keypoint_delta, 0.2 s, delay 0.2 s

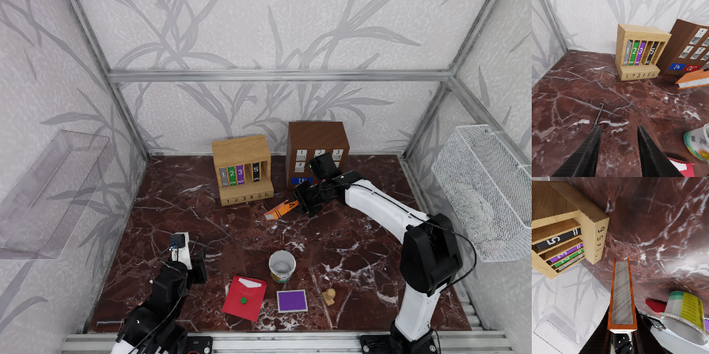R 78 739 499, -62 76 20, 48 57 -66, 22. L -200 734 339, 8 40 91, 99 -12 -3, 46. Camera 889, 0 77 64, 100 0 0

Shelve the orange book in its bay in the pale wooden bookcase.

R482488498520509515503488551 L449516485497553470506529485
